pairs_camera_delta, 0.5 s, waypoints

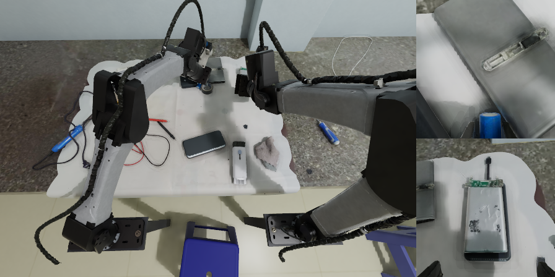R 158 -200 596, 9 -45 89, 99 10 -6, 82. L -21 -263 709, 27 -13 95, 88 43 -19, 24. Camera 552, 0 -42 -91

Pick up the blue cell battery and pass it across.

R: position x=-1 y=-2 z=+0 rotation rx=+0.3 ry=-0.1 rz=+0.0 grip=+1 | L: position x=+0 y=+1 z=+0 rotation rx=-0.1 ry=-0.1 rz=-0.2 grip=-6
